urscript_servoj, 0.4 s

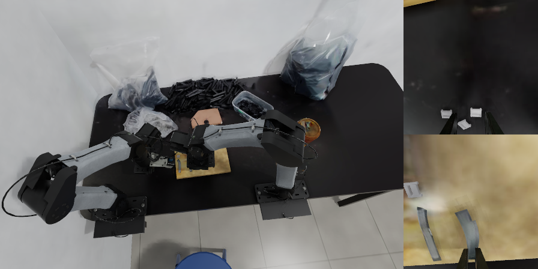R joints 68 105 69 -52 0 73, 125 -9 35, 1 1 -100, -9 -100 -2, 9. L joints -37 75 34 -47 -1 60, 151 197 20, 5 -3 -100, -99 13 -5, 30. Camera -173 3 854, 47 -3 -88, -10 -100 -2
servoj([1.1840, 1.8296, 1.1967, -0.9160, 0.0057, 1.2667]) # right
rq_move(231) # right
servoj([-0.6509, 1.3019, 0.5990, -0.8155, -0.0104, 1.0461]) # left
rq_move(172) # left

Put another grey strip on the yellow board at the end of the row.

servoj([1.1846, 1.8568, 1.1943, -0.9167, 0.0038, 1.2655]) # right
rq_move(185) # right
servoj([-0.6506, 1.3859, 0.6016, -0.8170, -0.0038, 1.0447]) # left
rq_move(255) # left
